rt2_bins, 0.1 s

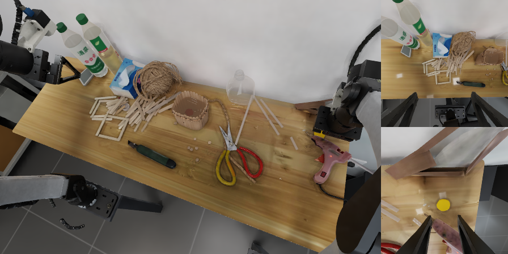R 413 -328 46, 16 -1 -99, -5 -100 0, 47. L 276 352 292, 44 -2 -90, 0 -100 1, 93. Camera 91 -140 651, 33 29 -90, 35 -92 -17

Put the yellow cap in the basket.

0 128 128 126 128 128 128 125 128 128 128 128 128 128 0
